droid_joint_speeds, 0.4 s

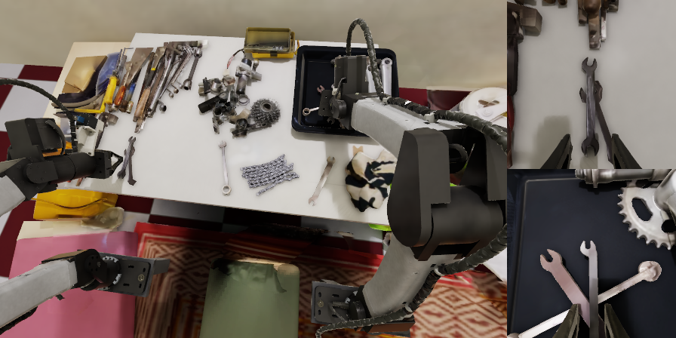R joints 10 123 79 -10 8 10, 523 -236 30, 61 -4 -79, -6 -100 1, 25. L joints 16 72 34 -24 8 14, 279 355 60, 49 -1 -87, 0 -100 2, 39. Camera 102 -84 618, 32 9 -94, 12 -99 -6

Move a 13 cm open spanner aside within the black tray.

[0.00, 0.01, 0.00, 0.01, 0.00, 0.00, 0.73, 0.00, 0.00, 0.00, 0.00, 0.00, 0.00, 0.59]
